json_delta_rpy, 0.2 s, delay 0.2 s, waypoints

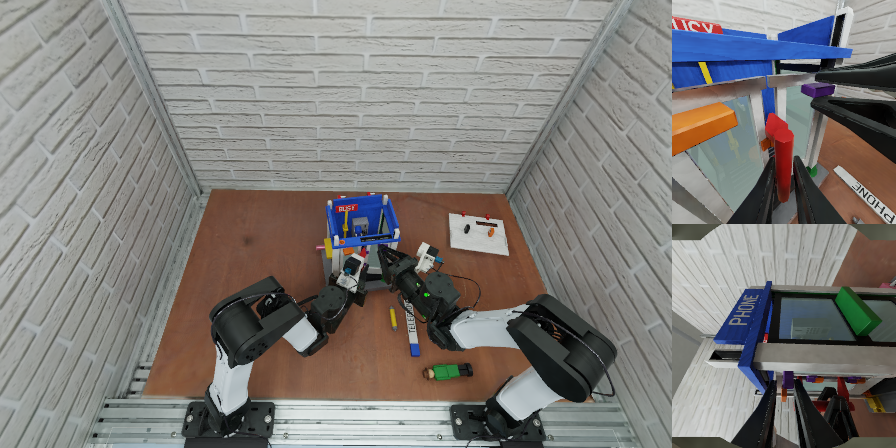R 345 -51 198, 84 55 0, 2 -2 -100, 17. L 339 -3 133, 87 -49 -7, -49 -87 -1, 16. Camera -121 68 897, 62 0 -78, 1 -100 1

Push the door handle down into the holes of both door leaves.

{"right": {"position": {"x": -0.4, "y": 0.2, "z": 0.0}, "rotation": {"roll": -0.7, "pitch": -0.3, "yaw": 0.0}, "grip": 0.18}, "left": {"position": {"x": -0.1, "y": 0.9, "z": -7.3}, "rotation": {"roll": -0.8, "pitch": 0.6, "yaw": 0.0}, "grip": 0.17}}
